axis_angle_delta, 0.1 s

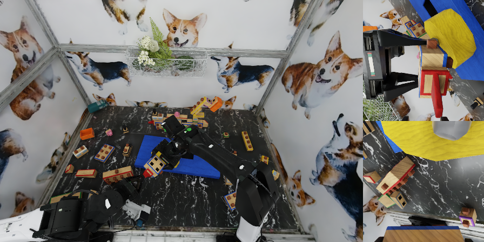R 268 40 172, -6 59 -80, -51 -71 -49, 64. L 167 92 228, 77 -43 -47, -17 58 -80, 25. Camera -49 -51 803, 65 0 -76, 2 -100 2

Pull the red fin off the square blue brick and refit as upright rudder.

right position: 0.5 1.6 4.3; rotation: 0.46 -0.74 0.49 24.1; gripper: 2.3
left position: -3.3 1.9 2.5; rotation: -0.53 0.77 0.36 2.3; gripper: 2.6
